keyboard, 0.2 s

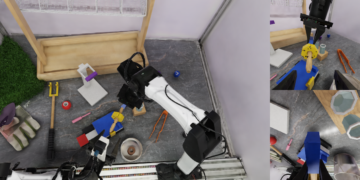R 38 730 280, -26 96 -4, 89 22 -41, 18. L -15 710 133, 43 13 89, 90 -4 -43, 64. Camera 865, 10 90 43, 99 -11 0

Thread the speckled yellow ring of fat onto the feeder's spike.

R> x18 L> a20 r14 s3 k4 q1
